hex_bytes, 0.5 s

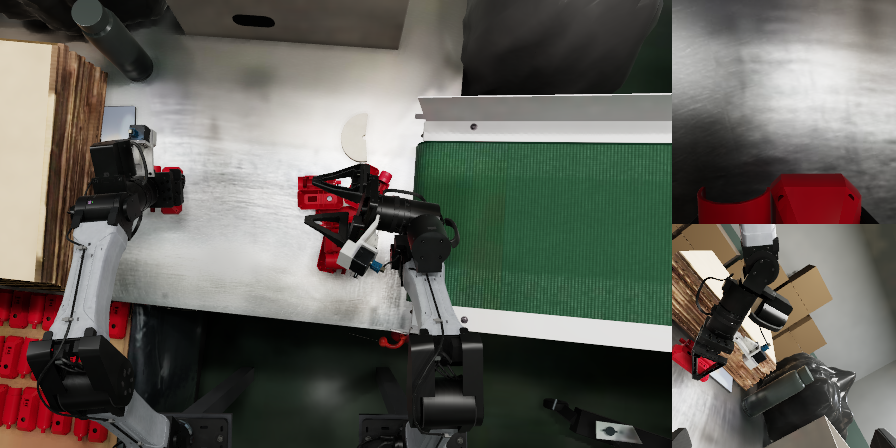R -41 817 136, -98 -12 14, 17 -84 51, 94. L -350 1013 212, 7 91 40, 100 -7 -2, 70. Camera 1083, -1 99 12, 100 1 0

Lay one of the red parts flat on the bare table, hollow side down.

8008008008008008000127997FB9288067EC830610
